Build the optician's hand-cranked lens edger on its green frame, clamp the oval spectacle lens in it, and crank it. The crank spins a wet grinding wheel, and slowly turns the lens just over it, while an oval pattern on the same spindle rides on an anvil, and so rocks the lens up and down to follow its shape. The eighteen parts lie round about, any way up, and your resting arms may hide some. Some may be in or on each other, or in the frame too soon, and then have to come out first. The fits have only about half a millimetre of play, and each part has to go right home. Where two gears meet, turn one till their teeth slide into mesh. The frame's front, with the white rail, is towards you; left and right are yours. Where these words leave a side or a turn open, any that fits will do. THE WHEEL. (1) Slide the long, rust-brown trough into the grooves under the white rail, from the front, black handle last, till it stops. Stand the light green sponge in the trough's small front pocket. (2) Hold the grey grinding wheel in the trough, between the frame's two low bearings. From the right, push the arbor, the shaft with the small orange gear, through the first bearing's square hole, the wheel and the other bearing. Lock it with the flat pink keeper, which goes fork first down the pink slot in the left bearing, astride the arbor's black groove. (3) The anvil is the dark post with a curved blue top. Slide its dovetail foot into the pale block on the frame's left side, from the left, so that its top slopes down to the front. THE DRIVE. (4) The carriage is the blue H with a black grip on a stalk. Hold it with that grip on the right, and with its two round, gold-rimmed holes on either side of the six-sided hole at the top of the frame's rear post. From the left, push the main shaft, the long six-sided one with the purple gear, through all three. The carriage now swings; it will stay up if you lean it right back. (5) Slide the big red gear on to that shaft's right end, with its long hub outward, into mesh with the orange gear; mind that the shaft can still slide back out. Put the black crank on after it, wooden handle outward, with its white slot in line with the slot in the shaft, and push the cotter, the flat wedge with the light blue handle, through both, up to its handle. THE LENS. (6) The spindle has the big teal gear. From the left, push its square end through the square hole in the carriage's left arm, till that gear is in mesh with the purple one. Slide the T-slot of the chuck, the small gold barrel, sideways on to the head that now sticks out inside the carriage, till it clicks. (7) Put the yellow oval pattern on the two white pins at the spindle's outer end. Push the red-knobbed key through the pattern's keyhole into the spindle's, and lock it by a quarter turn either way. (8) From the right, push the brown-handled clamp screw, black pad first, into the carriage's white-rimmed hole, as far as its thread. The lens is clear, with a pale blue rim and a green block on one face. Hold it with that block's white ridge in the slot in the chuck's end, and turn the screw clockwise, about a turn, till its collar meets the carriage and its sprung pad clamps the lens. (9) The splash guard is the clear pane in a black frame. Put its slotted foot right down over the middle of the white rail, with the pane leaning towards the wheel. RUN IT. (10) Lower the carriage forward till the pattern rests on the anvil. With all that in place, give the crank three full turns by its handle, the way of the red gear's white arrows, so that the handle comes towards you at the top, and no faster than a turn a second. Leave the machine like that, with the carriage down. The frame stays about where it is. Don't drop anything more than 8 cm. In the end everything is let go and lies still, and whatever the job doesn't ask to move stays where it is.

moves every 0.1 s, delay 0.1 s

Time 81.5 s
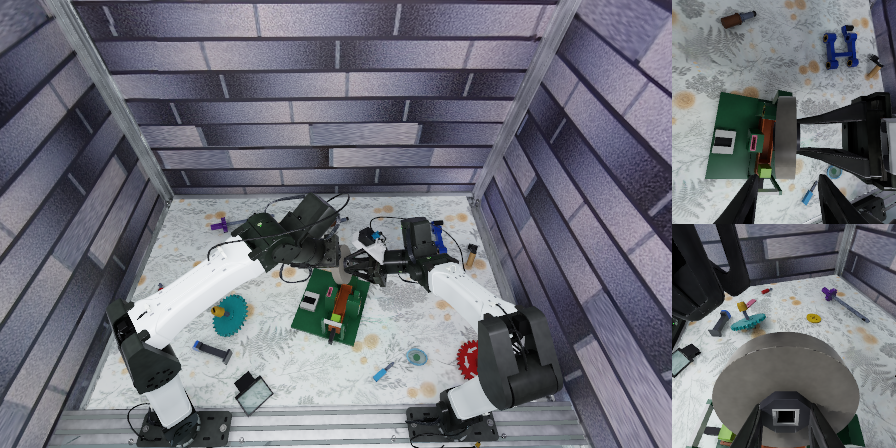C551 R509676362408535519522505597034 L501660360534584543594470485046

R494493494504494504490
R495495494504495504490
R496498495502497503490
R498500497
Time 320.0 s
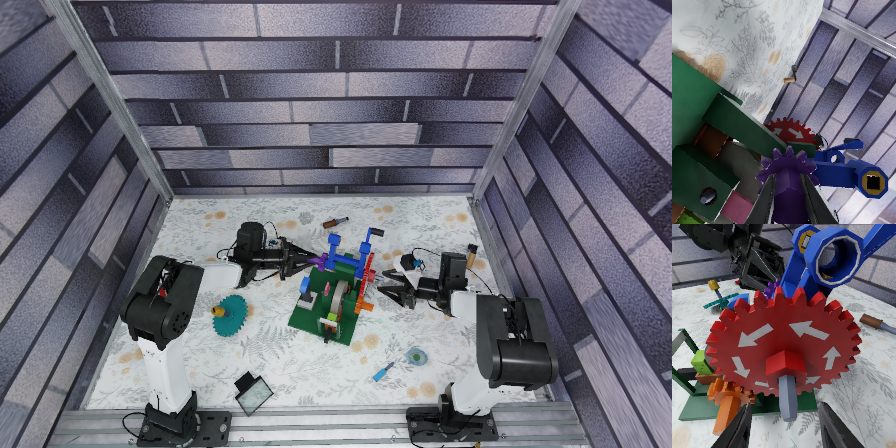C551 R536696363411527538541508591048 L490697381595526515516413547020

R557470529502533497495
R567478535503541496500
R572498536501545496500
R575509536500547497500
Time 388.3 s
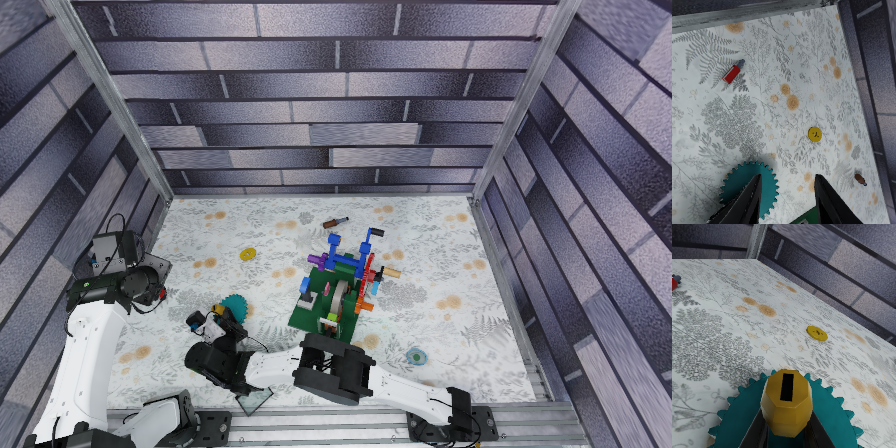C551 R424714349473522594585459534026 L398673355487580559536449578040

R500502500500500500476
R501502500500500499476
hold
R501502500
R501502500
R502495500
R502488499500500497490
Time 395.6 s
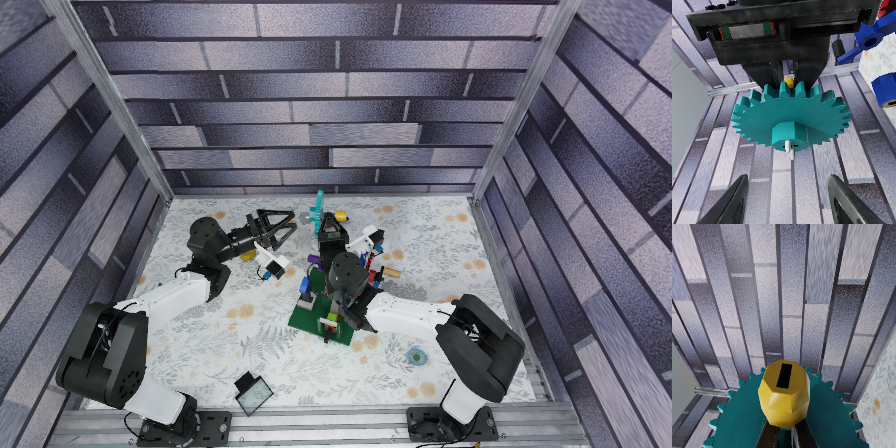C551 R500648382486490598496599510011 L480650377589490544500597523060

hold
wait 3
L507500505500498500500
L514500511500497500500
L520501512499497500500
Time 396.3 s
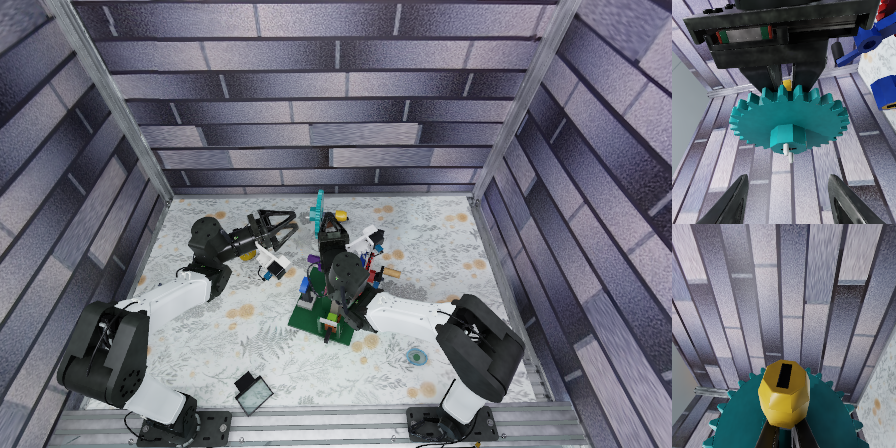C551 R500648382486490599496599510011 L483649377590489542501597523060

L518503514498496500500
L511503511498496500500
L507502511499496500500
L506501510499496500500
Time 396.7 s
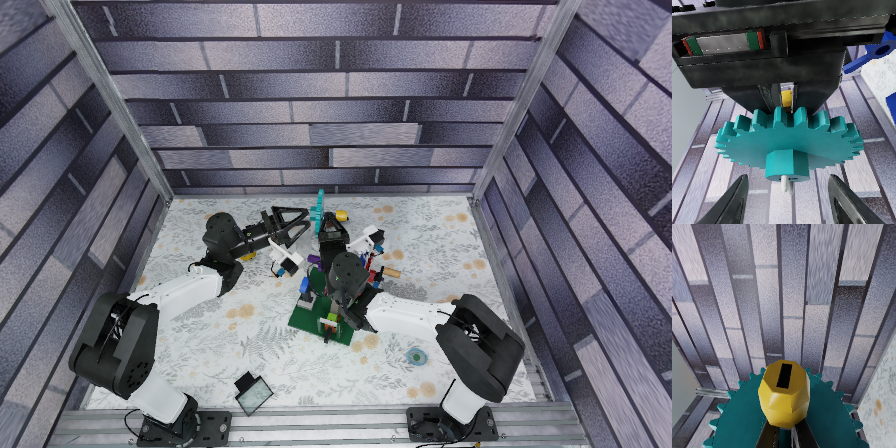C551 R500648382487489599495599510011 L489649380590489542501597523060

L507501509499497500500
L506502507
L505502507
L505502507
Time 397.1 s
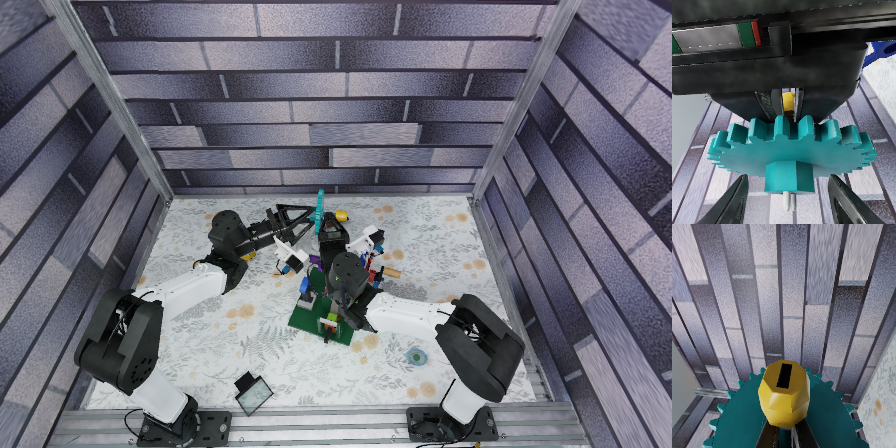C551 R500648382487490599496599510011 L491649381590489543501597523060

L506501507499498500500
L504502506
L501503505
L499503505
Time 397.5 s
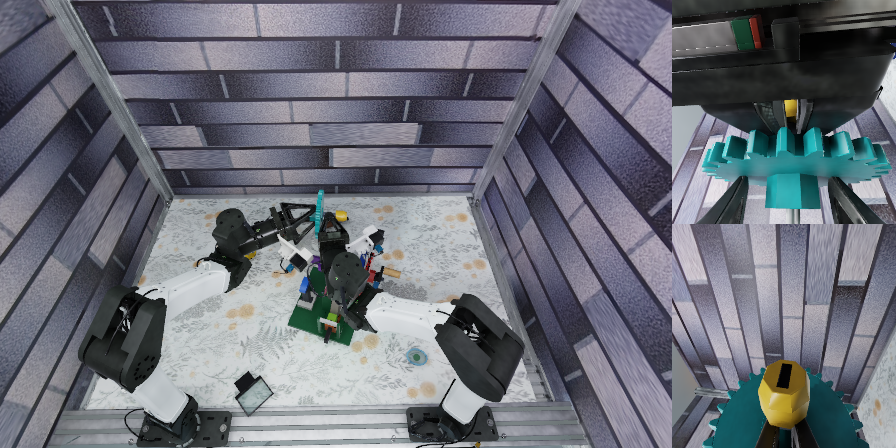C551 R500649382487490599496599510011 L493649382590489542501597523060

L499503504
L499503504
L499503504
L499503503
L499502502
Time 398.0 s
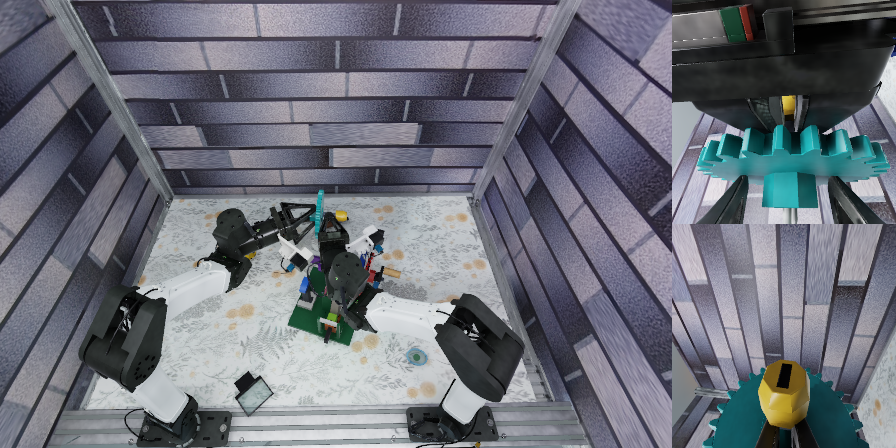C551 R500649382487490599496599510011 L493649382589489544501597522060

hold
hold
L500501500500500500460
L500501500500501500460
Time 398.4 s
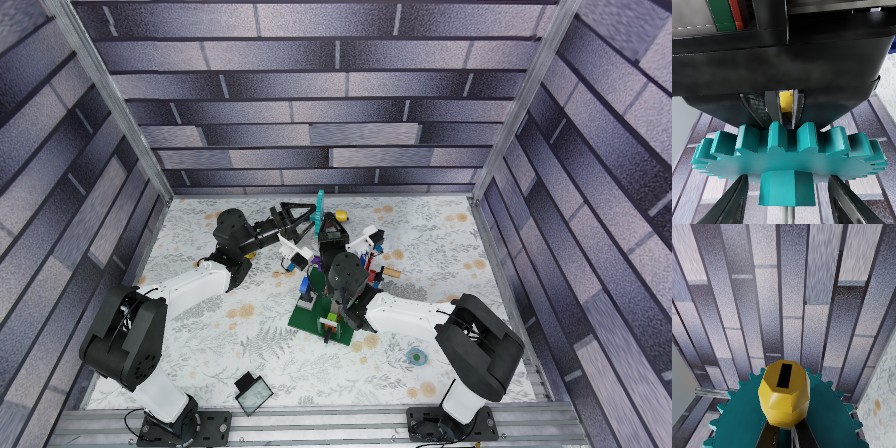C551 R500649382487490599496599510011 L493649383589490545500597522042

L501500500500501500460
L500500500500501500465
L500500500500501500465
L500500500500501500465
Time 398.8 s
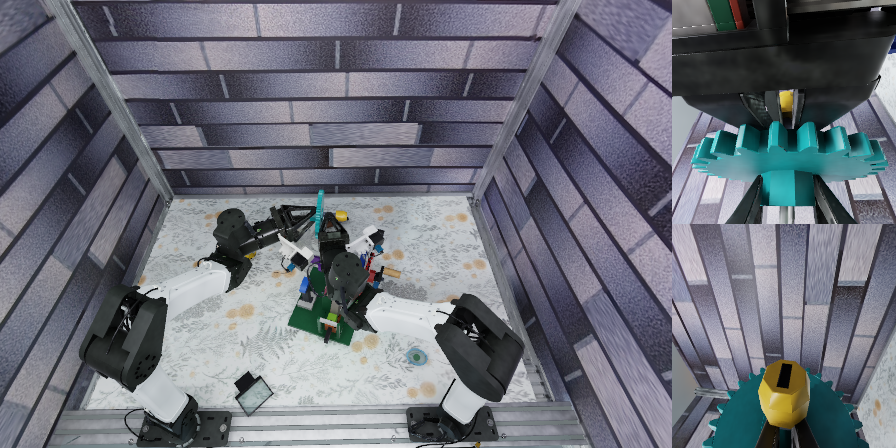C551 R500649382487490599496599510011 L493649383589490544500597522036

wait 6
R499499500500499500514
R499499500500499500512
R499499500500499500510
L500496499
L500496499
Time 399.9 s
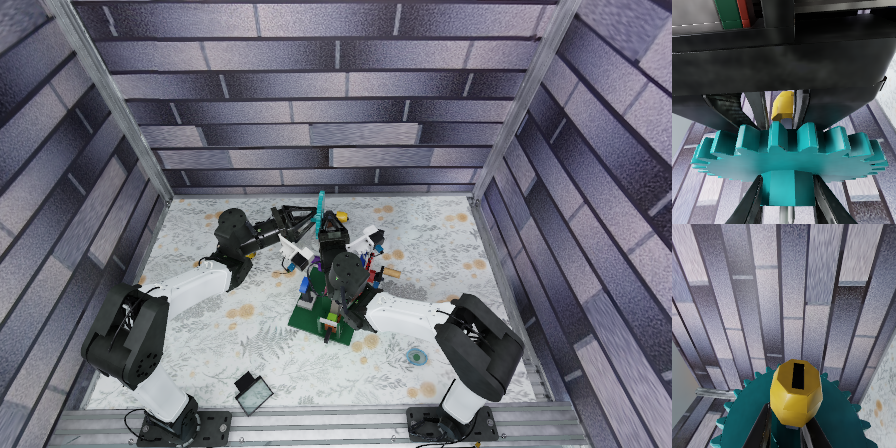C551 R500648382487489599495599510022 L493651383589490544500598521036

L500496499
R502501490499501499500 L499496499
R504502482500501500500 L499496499
R506502480 L500496499
R507501479 L500495499
R508501482500504499500 L500495499
R508503484499504499500 L499495499
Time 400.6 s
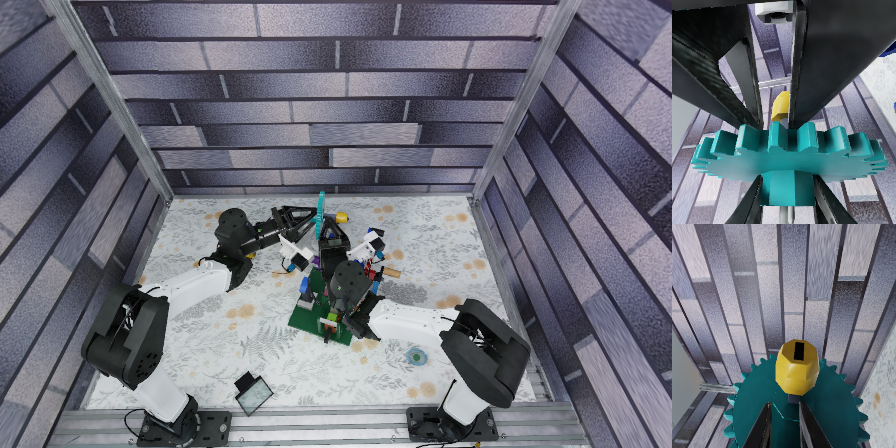C551 R500649376485488598494599511022 L493651383589491544500598521036

R508504486499504498500 L499495499
R508503489499504498500 L499496499
R507504490499504498500 L499495499
R506504490499503498500 L500496499
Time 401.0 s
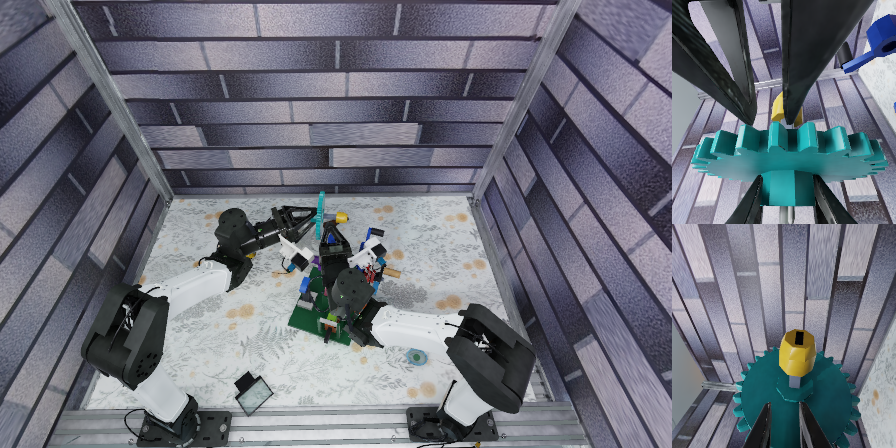C551 R500649373485488598494599511022 L493651383589491544500598521036

R505505489498502498500 L500496499
R505505490498502498500 L500496499
R505504493498503498500 L499497499
R505505496498503498500 L499497499
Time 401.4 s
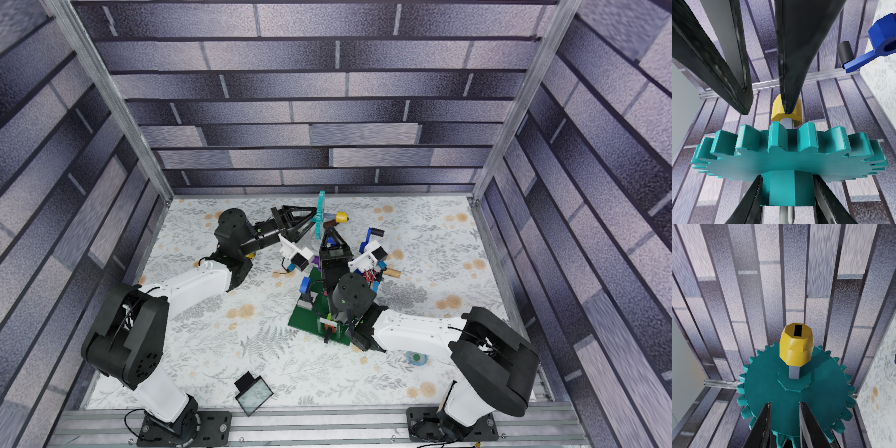C551 R500648370484488598493599511022 L493650383589490544500598521036

R505506497498503498500 L500498499
R505506497498503498500
R505506497498503498500
R504505498498503498500
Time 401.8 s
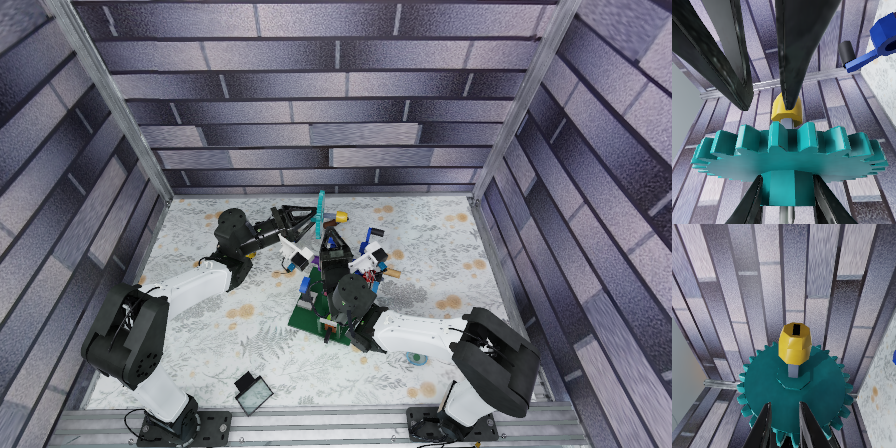C551 R501649370485489598494599511022 L493650383589490544500598522036

R503503499499502498500
R502503500
R501503500
R500502500
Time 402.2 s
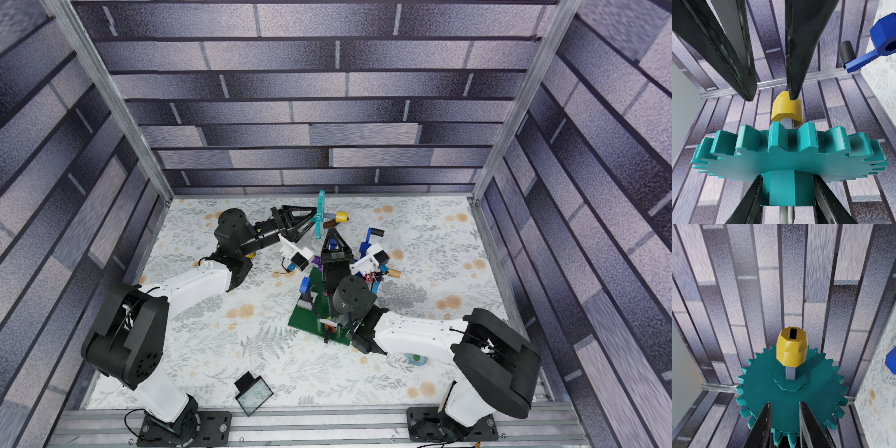C551 R502650369487489599495599510022 L493650383589490544500598522036

hold
hold
hold
hold
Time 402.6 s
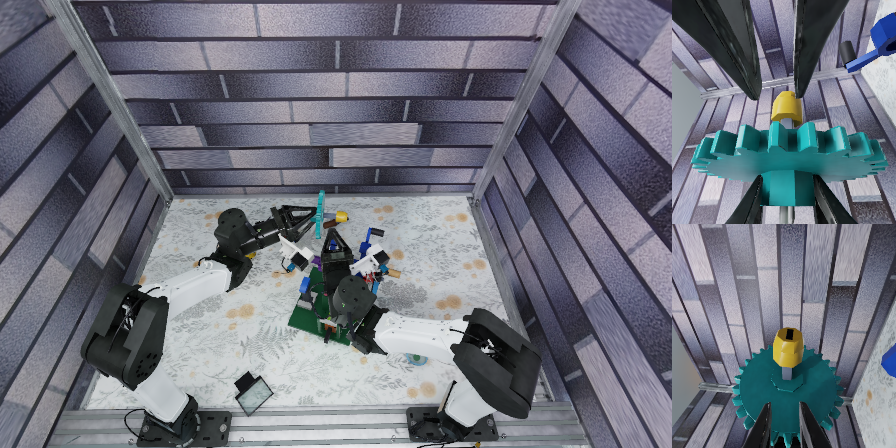C551 R502650370487490599496599510022 L493650383589490544500598522036

hold
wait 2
R497506498497497480526 L501503488503509502490
R494512496493495460526 L503506476505518504490
R496507490492492443515 L503511467507525505490
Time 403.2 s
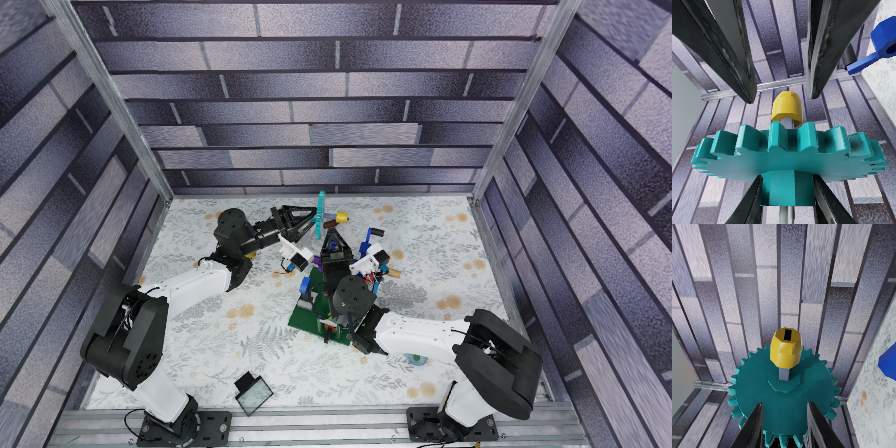C551 R502650369485494599509599508047 L494650380592490538501597523036

R498503487491490433500 L501517464508527506490
R500493486492489431500 L499521469507525507490
R502487485493489432500 L500525473505523507490
R504489485493489432500 L500529480502519507490
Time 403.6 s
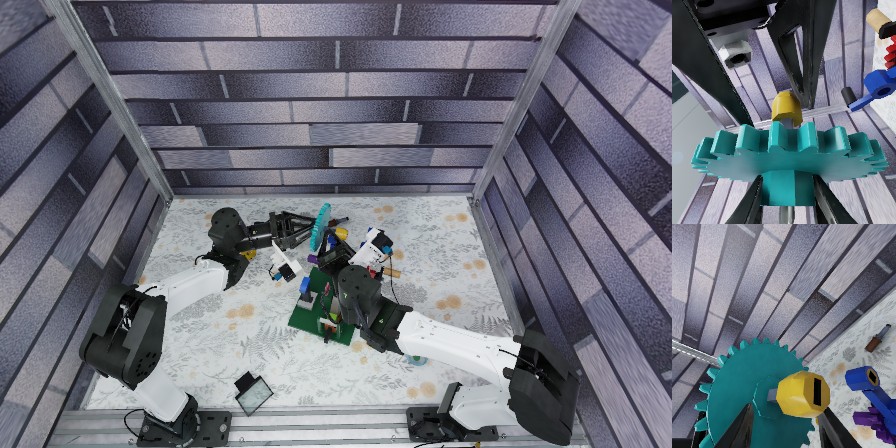C551 R501648364476514596565576505049 L494648371598489516505594534036

R510480486496491435500 L502533481498519508490
R515474488499493439500 L503535486495516508490
R519470489502494442500 L504539490492514508490
R519472491504495443500 L504543492489511508490
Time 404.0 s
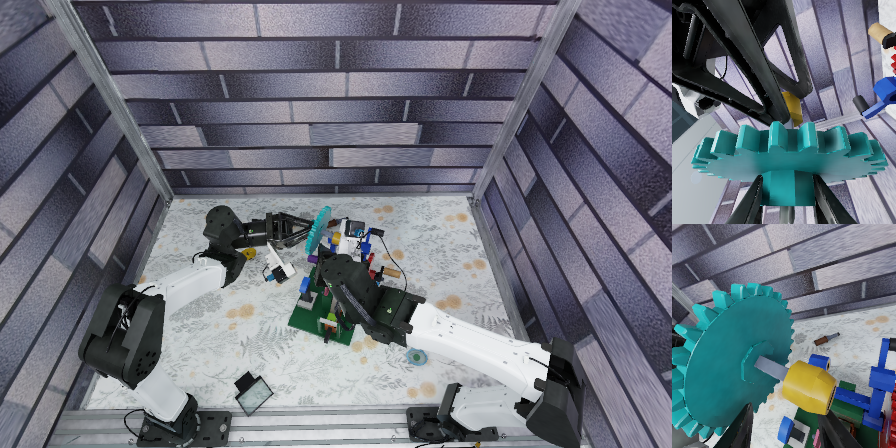C551 R500648358478537590596521515049 L493646368599489507507591541036

R517478493504496443500 L504543495488509508490
R512505491500495438500 L503533500490504506490
R511523490497495434500 L503527502492502504490
R511527490497495436500 L503525503492501504490
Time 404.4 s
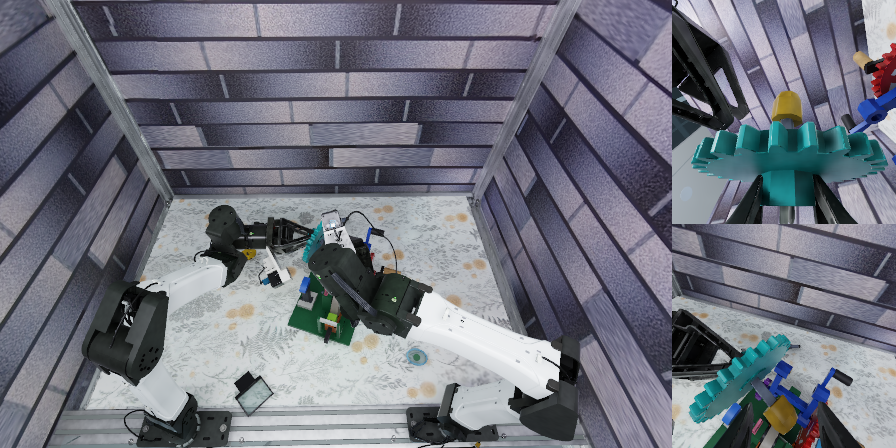C551 R502643354491541591592470523049 L493651365600493499507593537036

R510523490498496441500 L502523504493500503490
R508517492499497449500 L502516502494500502490
R507514494500497454500 L501508501497500501490
R505511496501498462500
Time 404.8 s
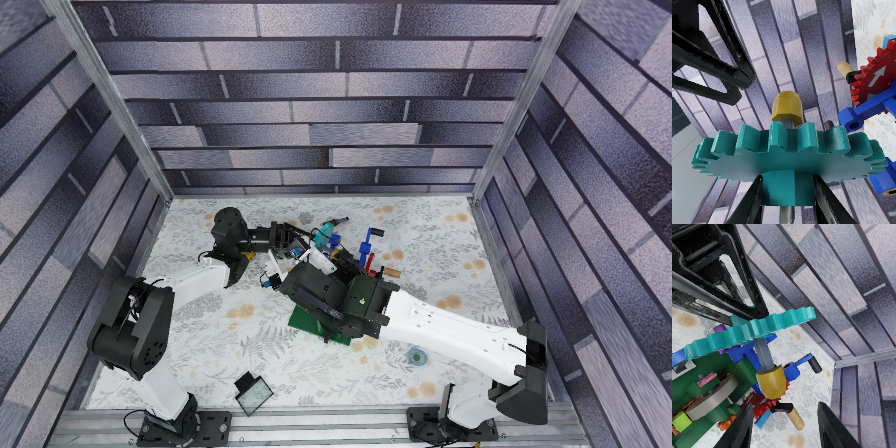C551 R503652350506545589561428533049 L493657366600496499504595531036

R504508497502499468500
R501504499502500478500 L501498500
R498501500503500485500 L500498500
R499498502503501491500 L500498500
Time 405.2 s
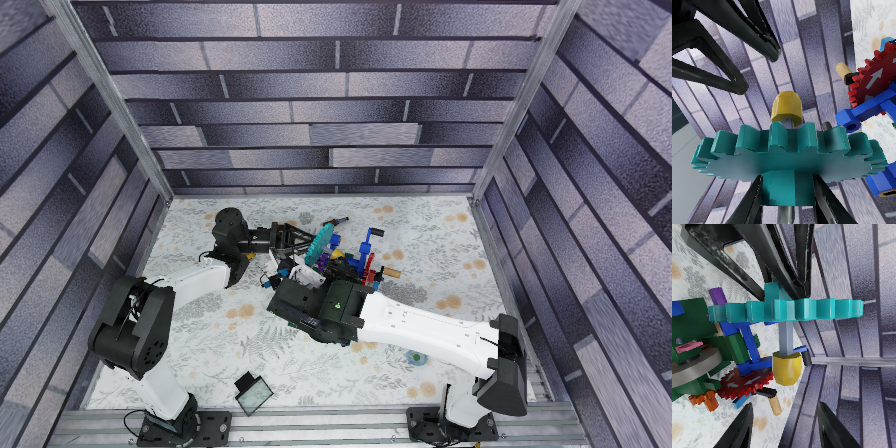C551 R503657348514544588539415536049 L493657366600496499504595530036

R499495503504502495500 L500498500
R499495504504502497500 L500498500
R498495504504502498500 L500498500
R498495504504502498500 L500498500
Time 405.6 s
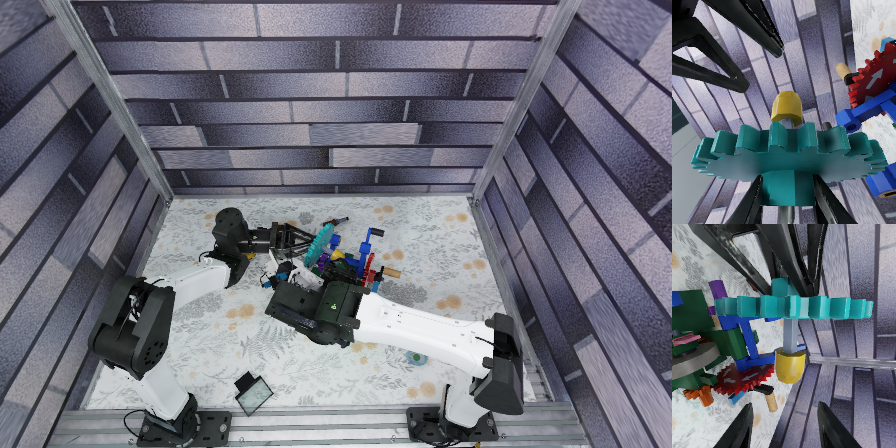C551 R503657348515544589536414536049 L493657366600496499504595530036

R498495504504502498500
R498496503503502499500
R499497502
R500498501
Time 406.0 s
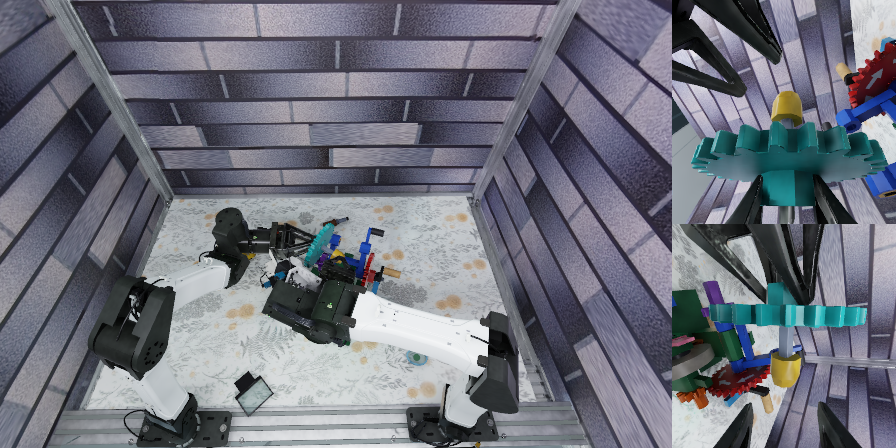C551 R503656349517541589535413534049 L493657366600496499504595530036

hold
hold
hold
hold
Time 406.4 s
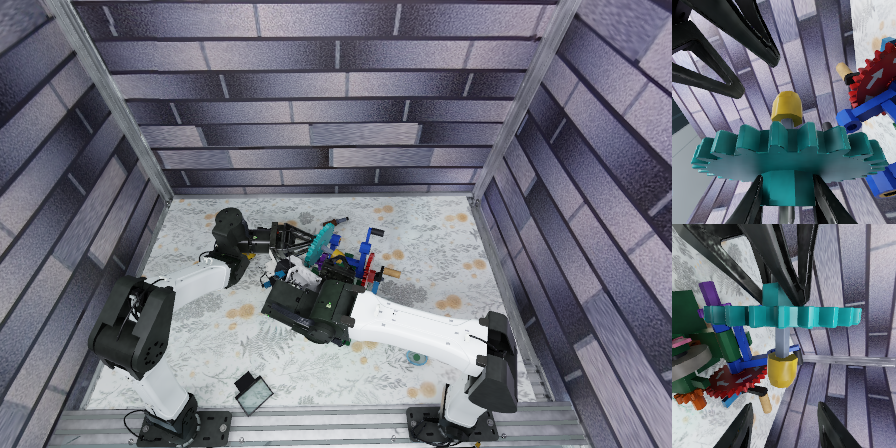C551 R503656349518541590536412533049 L493657366600496499504595531036

R498505503495499504500
R496508507491499508500
R496509510488499511500
R497508513488499513500
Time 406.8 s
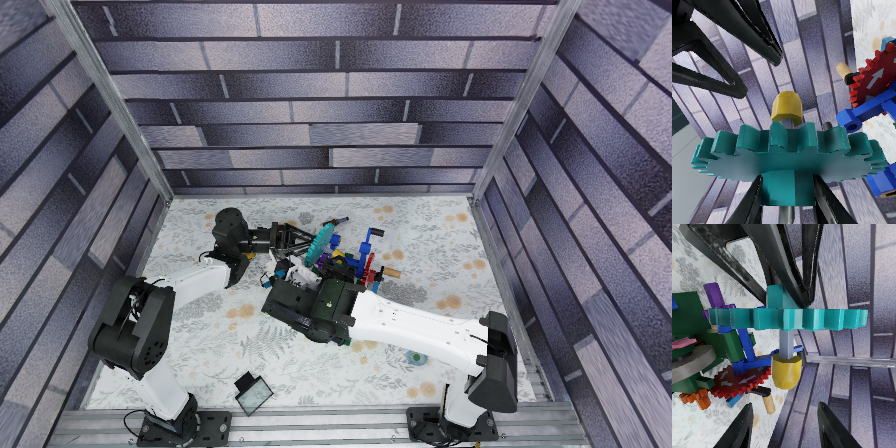C551 R503657350516545588539415536049 L493657366600496499504595531036

R497506513490499512500
R496504512492498511500
R495503512495497509500
R496502512497497507500
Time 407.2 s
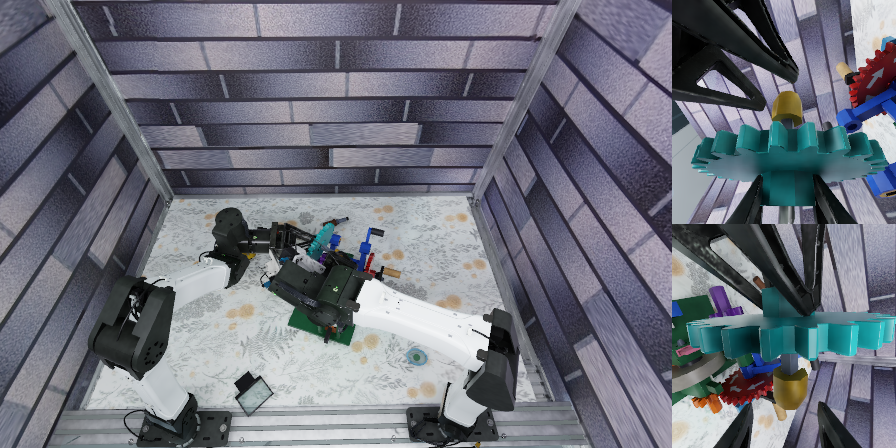C551 R503659354514553584546421542049 L493657366600496499504595531036

R496502511499497505500
R498503508499497504500
R500506507498498503500
R503508506498499502500
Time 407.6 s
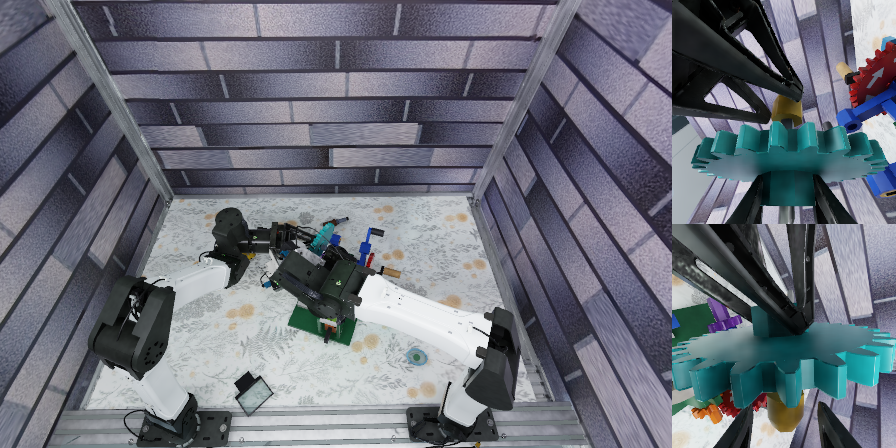C551 R502659357513553584547422542049 L493657366600496499504595531036

R504508506
R504508505
R503506503498498502500
R501503502498498502500
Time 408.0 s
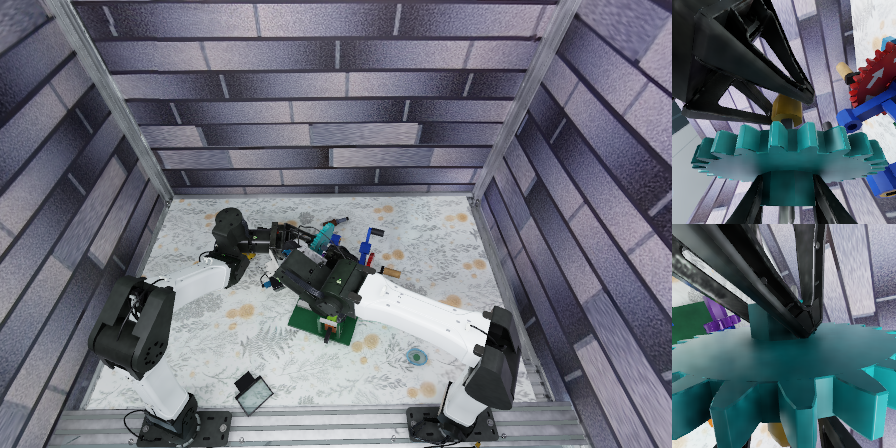C551 R503661359514553584547422541049 L493657366600496499504595531036

R501502501498498502500
R501501501498498503500
R501501500498498503500
hold
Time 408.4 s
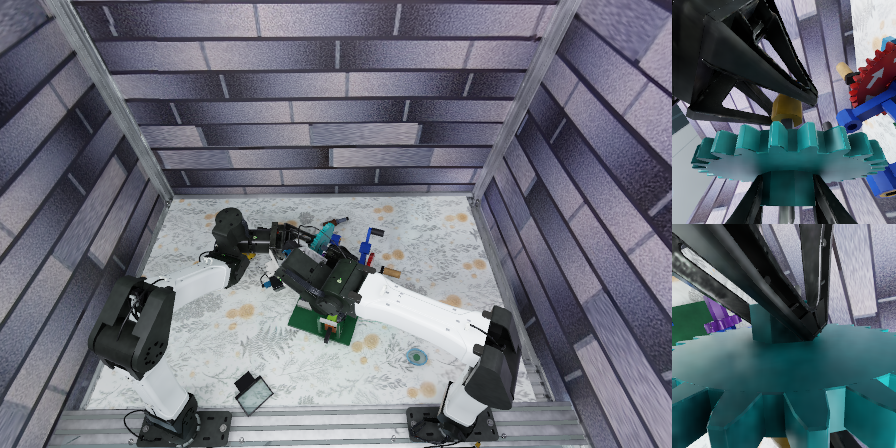C551 R503662359513554583547423543049 L493657366600496499504595531036

hold
hold
hold
hold
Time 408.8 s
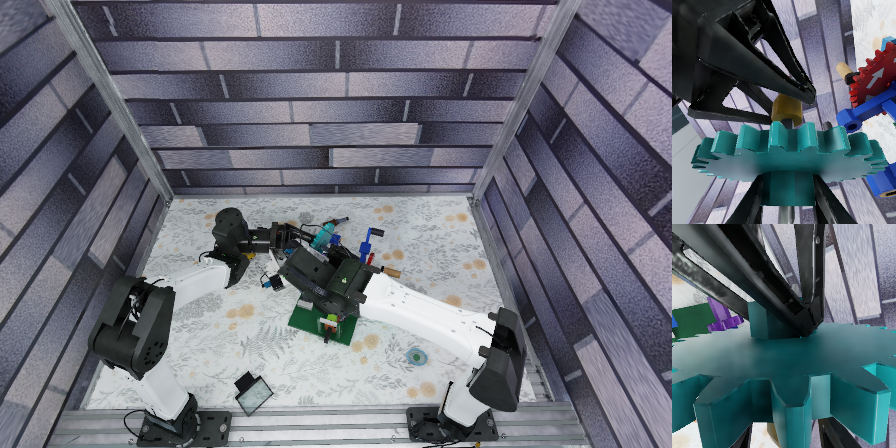C551 R503661359511555583548424544049 L493657366600496499504595531036

R500501501500501499460
R500501501500501499460
R501501501500501499471
R500501500500500499476
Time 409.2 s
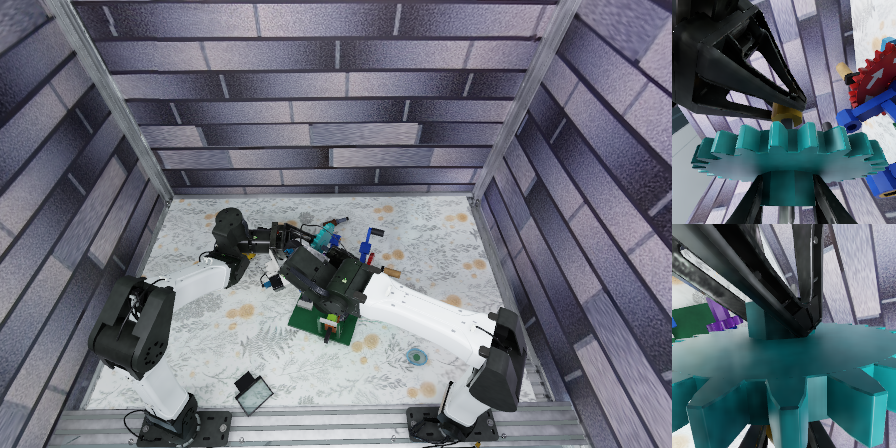C551 R504661359511555583548424544026 L493657366600496499504595530036

R500501500500500499476
R500501500500500500476
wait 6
R498502498
R496502496499499501490
R494502494
R494502492
R494503490
R494503490
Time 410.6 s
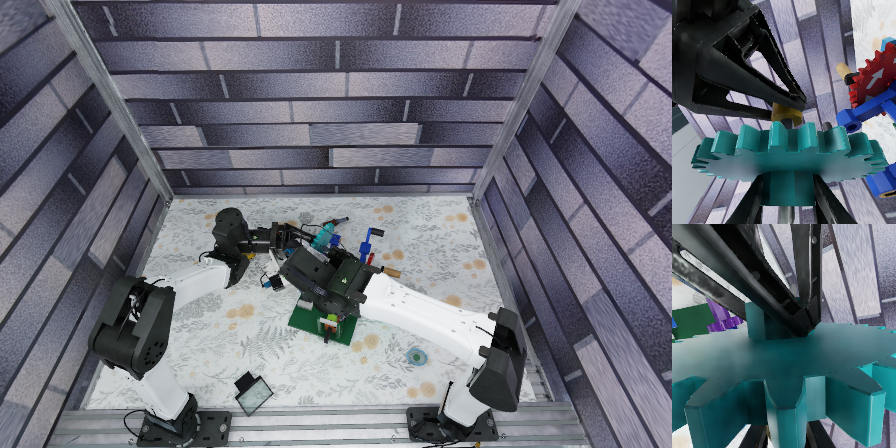C551 R504661358511555583549424543026 L494657365600496498504595530036

R493503489
R491503488 L499499502
R490503488 L499500503
R488504487 L499500504
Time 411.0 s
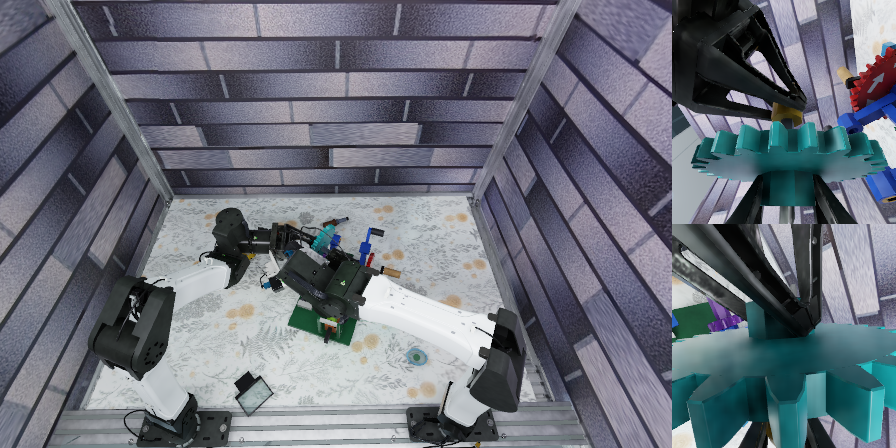C551 R504661357512554583550424542026 L494657364600496496505595531036

R487504486 L499500504
R486504486498498500490 L500500505
R483504486497497500490 L500500505
R481504485497496501490 L500500506499497500490
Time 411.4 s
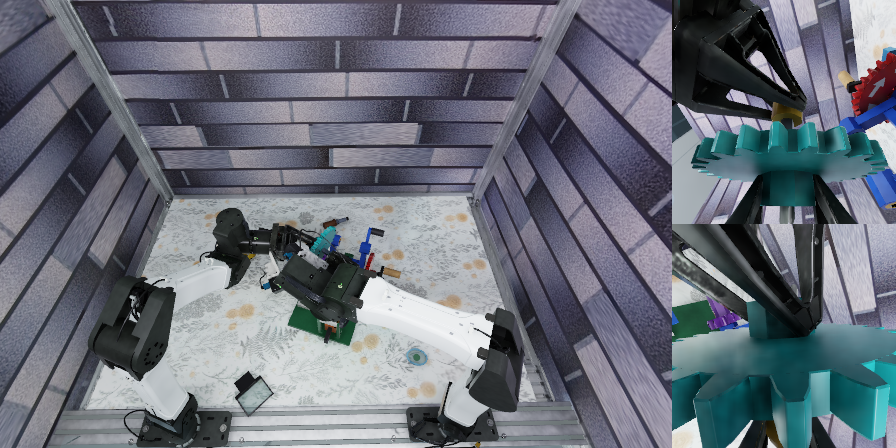C551 R504661356515552584549422540026 L494657363600496494506595531036

R480505484497495502490 L500500506499496500490
R480505485496495502490 L500501506499496500490
R480505486496495503490 L500501507499496500490
R480505487496494503490 L500502508499496500490
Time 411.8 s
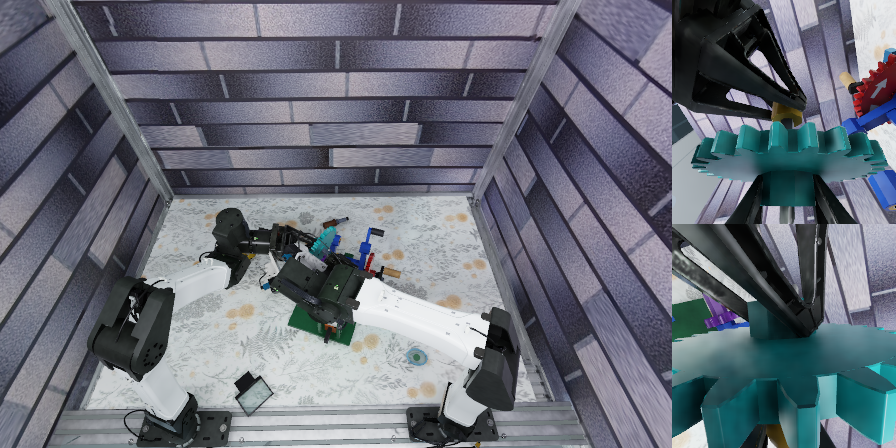C551 R504660355516551584548421538026 L494656363600496494506595532036

R480506487496494503490 L500502508498496500490
R480506487496494503490 L500502508499496500490
R480506487496494503490 L500502508499496500490
R480506487496494503490 L500502508499496500490
R480506487496494503490 L500503508498496500490
R481506490495493503490 L500502508498496500490
R481506493495493503490 L500503508498496500490
R481506493495492503490 L500503508498496500490
R483506495495493504490 L500502508498496500490
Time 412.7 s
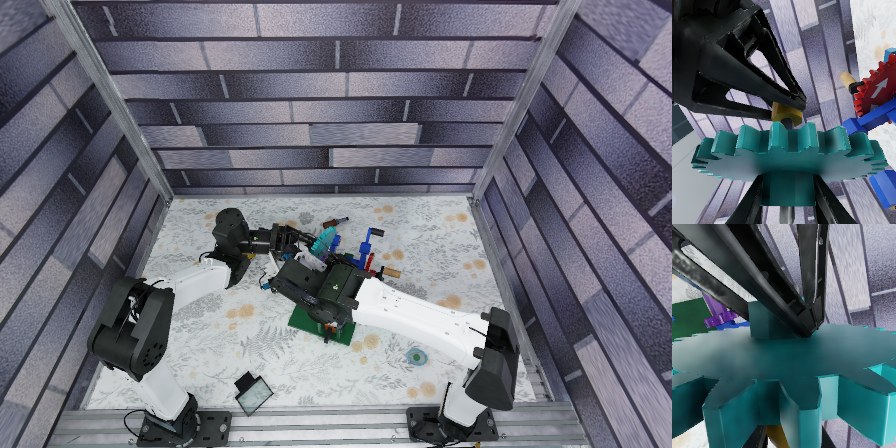C551 R504660355517551584547421539026 L494656363600496494506595532036

R485506498495493505490 L500502508499496500490
R484507497495493505490 L500502507499497500490
R485507495494494505490 L500503505
R486508492494494505490 L499503503
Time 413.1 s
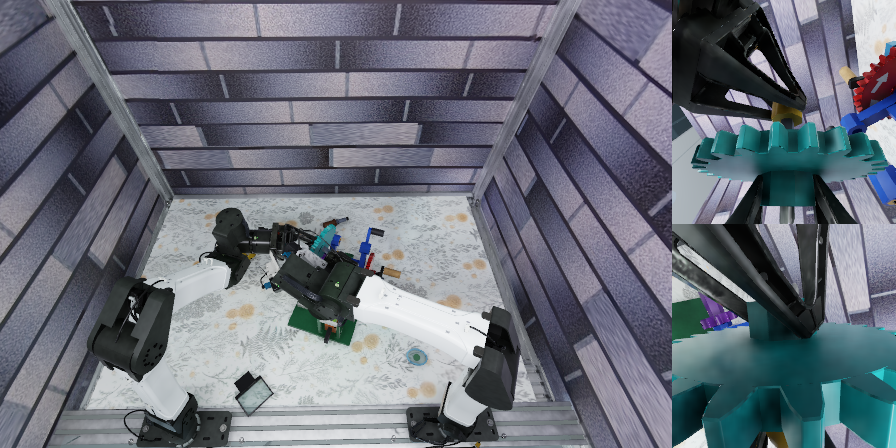C551 R504660357516551584547421539026 L494656364600496497505595532036

R485508489494495505490 L500502502
R483508486495495505490 L500502502
R483508484495495505490 L500502502
R480508483495494505490 L500502502
R478508481495494504490 L500502502
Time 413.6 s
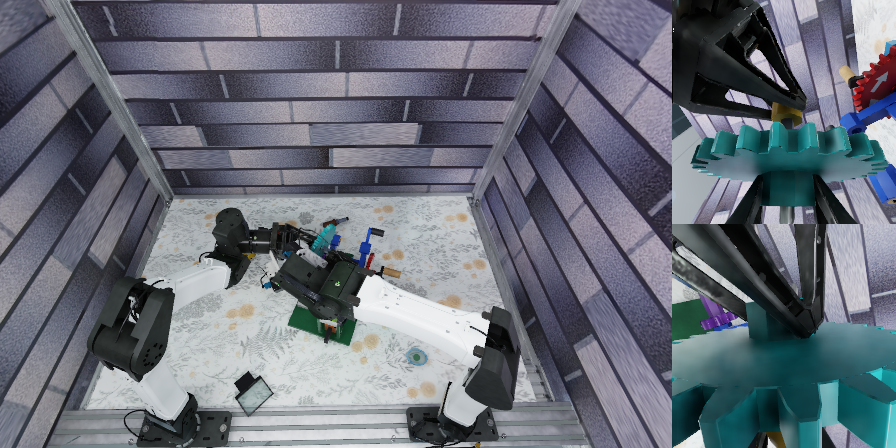C551 R504660357516551584548421539026 L494656364600496497505595532036

R477508480495493504490 L500502502
R478508481495493504490 L500502502
R478508483494493504490 L500502504
R478508483494493504490 L500502504
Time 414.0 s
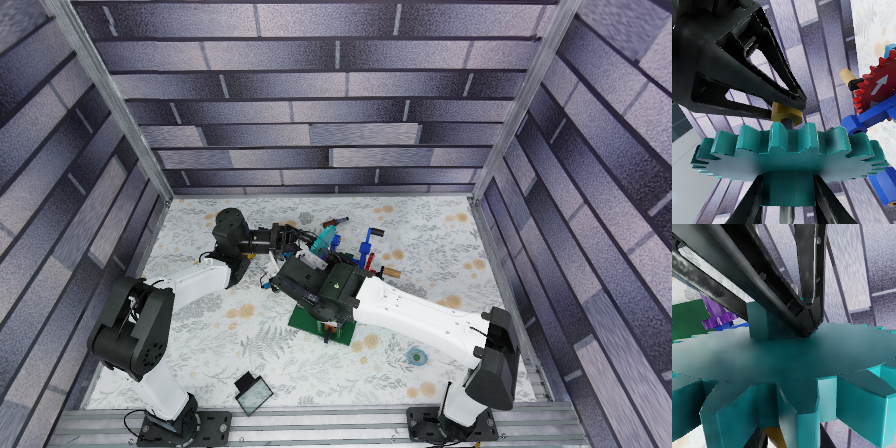C551 R504660356516551584548421538026 L494656364600496496505595532036

R478508483494493503490 L500502504
R478508483494493503490 L500502504
R478508484494493503490 L500502504
R478508484494493503490 L500502505
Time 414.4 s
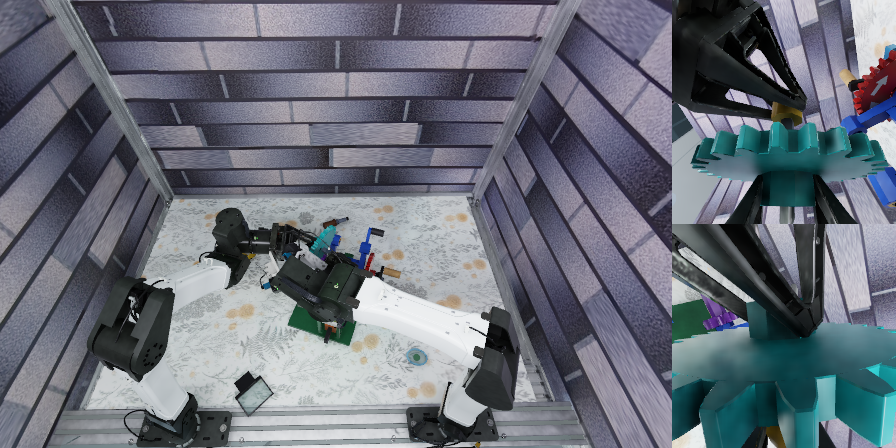C551 R504660356516551584549421538026 L494656364600496495506595532036

R478508484494493503490 L500502505
R479508487494492503490 L500502505
R479508491493491504490 L500502505
R481508493493491504490 L500502505
R483508496493491504490 L500502505
R484508495493492505490 L500501504
